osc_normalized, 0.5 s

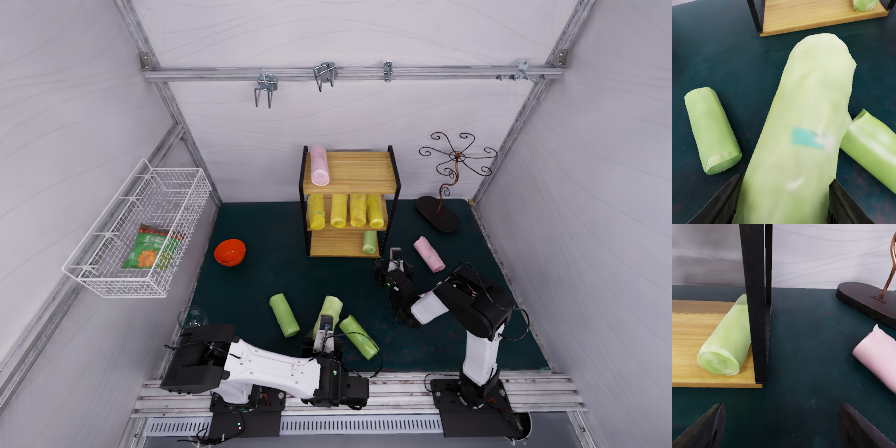R 394 -136 71, 96 -4 -27, -4 -100 2, 79. L 126 104 115, 84 4 -55, -5 -99 -16, 52. Camera -133 60 892, 65 0 -76, -1 -100 -1

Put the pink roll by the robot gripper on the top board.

[-0.144, -0.331, 0.071, -0.018, 0.155, 0.154, -0.72, 0.179, -0.029, -0.022, -0.051, -0.074, 0.071, 0.73]
